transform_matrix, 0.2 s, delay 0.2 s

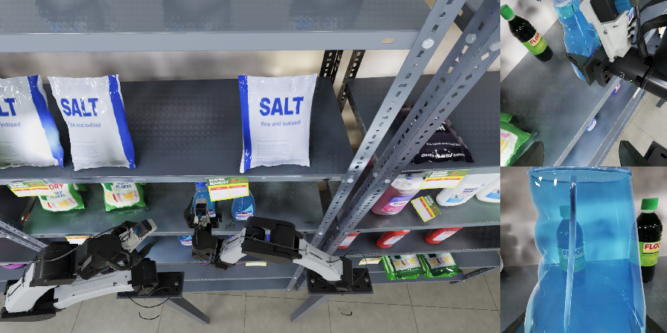R 247 133 494, 100 1 3, 1 -100 -6, 75. L 95 269 587, 63 -49 -60, -74 -60 -30, 60. Camera -192 -24 1358, 55 0 -83, -2 -100 -1
right matrix: -0.034 0.008 0.999 0.247 -0.061 -0.998 0.006 0.133 0.998 -0.060 0.034 0.494; gripper: 0.075
left matrix: 0.210 -0.744 0.634 0.095 -0.639 -0.595 -0.487 0.269 0.740 -0.303 -0.601 0.587; gripper: 0.060

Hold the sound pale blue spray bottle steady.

right matrix: -0.041 0.121 0.992 0.253 0.019 -0.992 0.122 0.155 0.999 0.023 0.038 0.469; gripper: 0.035
left matrix: 0.224 -0.732 0.644 0.096 -0.629 -0.613 -0.478 0.272 0.744 -0.298 -0.598 0.584
